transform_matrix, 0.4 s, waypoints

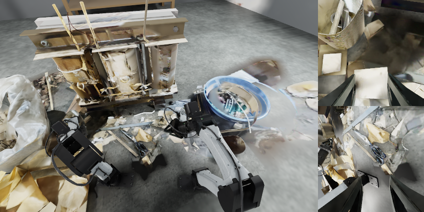R 205 -60 208, 16 68 -71, -9 -71 -70, 40. L 262 500 83, 64 28 -71, 42 -91 3, 44. Camera -126 -25 829, 63 3 -78, 4 -100 -1
right matrix: 0.984 -0.087 0.157 0.205 -0.172 -0.711 0.682 -0.060 0.052 -0.698 -0.714 0.208; gripper: 0.040
left matrix: 0.637 0.423 0.644 0.262 0.318 -0.906 0.281 0.500 0.702 0.025 -0.712 0.083; gripper: 0.044

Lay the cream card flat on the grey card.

right matrix: 0.984 -0.087 0.156 0.205 -0.171 -0.711 0.682 -0.060 0.052 -0.698 -0.714 0.208
left matrix: 0.604 0.462 0.649 0.258 0.318 -0.887 0.335 0.567 0.730 0.004 -0.683 0.078; gripper: 0.000
